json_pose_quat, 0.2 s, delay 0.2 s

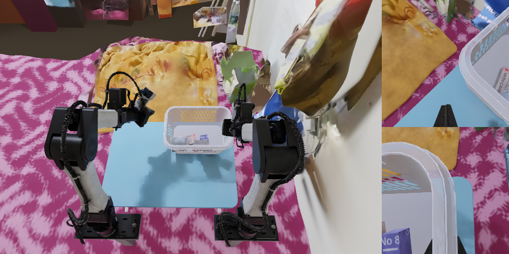R 401 -207 122, 61 13 -78, 0 -99 -17, 15. L 441 123 165, 55 -58 -60, -71 -70 2, 0. Camera -150 -42 952, 55 0 -83, 1 -100 1
{"right": {"position": [0.401, -0.207, 0.122], "rotation": [0.080, -0.944, 0.028, -0.319], "gripper": 0.015}, "left": {"position": [0.441, 0.123, 0.165], "rotation": [0.181, 0.827, -0.343, 0.408], "gripper": 0.000}}

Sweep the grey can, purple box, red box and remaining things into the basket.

{"right": {"position": [0.392, -0.210, 0.099], "rotation": [0.073, -0.954, 0.029, -0.288], "gripper": 0.000}, "left": {"rotation": [0.181, 0.827, -0.342, 0.408]}}
